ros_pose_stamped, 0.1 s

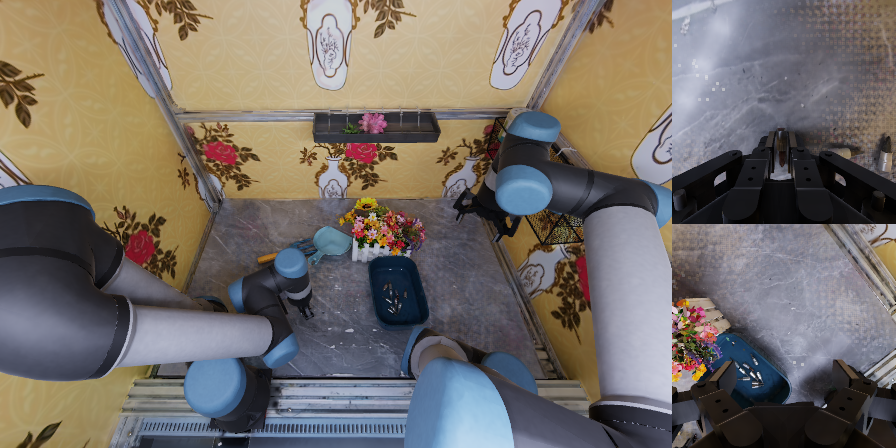R 329 -310 317, -1 -1 -100, -67 -74 1, 85. L 239 159 23, 0 0 -100, 86 51 0, 10. Camera -120 36 880, 64 2 -77, 1 -100 -2
right_pose: {position: {x: 0.3290, y: -0.3105, z: 0.3175}, orientation: {x: 0.934, y: -0.358, z: -0.002, w: 0.006}}
right_gripper: {position: 0.0849}
left_pose: {position: {x: 0.2394, y: 0.1586, z: 0.0229}, orientation: {x: -0.494, y: -0.869, z: 0.000, w: 0.002}}
left_gripper: {position: 0.0103}

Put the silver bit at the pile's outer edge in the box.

left_pose: {position: {x: 0.2394, y: 0.1577, z: 0.0438}, orientation: {x: -0.494, y: -0.869, z: -0.001, w: -0.001}}
left_gripper: {position: 0.0000}
